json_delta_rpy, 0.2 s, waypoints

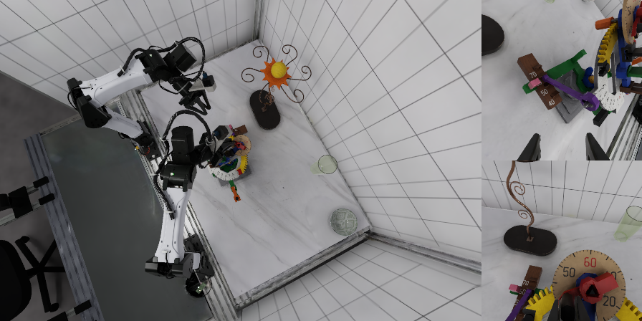R 344 35 294, 87 7 -49, 11 -99 6, 12. L 323 211 242, 32 -73 -60, -59 -65 48, 39. Camera 297 -149 976, 8 16 -98, 89 -45 0

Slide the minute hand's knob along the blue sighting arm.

{"right": {"position": {"x": 11.9, "y": 2.7, "z": -3.6}, "rotation": {"roll": -0.2, "pitch": 1.7, "yaw": 1.5}, "grip": 0.00}}
